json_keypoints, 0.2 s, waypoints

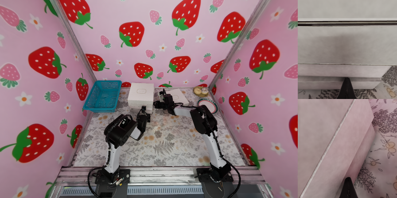R 526 38 35, 56 67 -49, 36 -73 -58, 0. L 433 116 48, 96 -13 -26, -13 -99 1, 0. Camera -51 89 798, 64 -1 -77, -1 -100 0
{"right": {"points": [458.5, -42.2, 93.4, 522.0, 45.5, 40.5, 529.2, 30.9, 28.9]}, "left": {"points": [318.4, 130.9, 79.9, 431.8, 105.9, 48.3, 434.4, 125.7, 48.0]}}

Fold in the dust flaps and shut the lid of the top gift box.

{"right": {"points": [470.1, -35.5, 93.4, 526.3, 55.9, 38.8, 534.3, 41.8, 27.1]}, "left": {"points": [325.7, 131.6, 71.7, 438.4, 113.2, 33.6, 440.0, 133.1, 33.8]}}
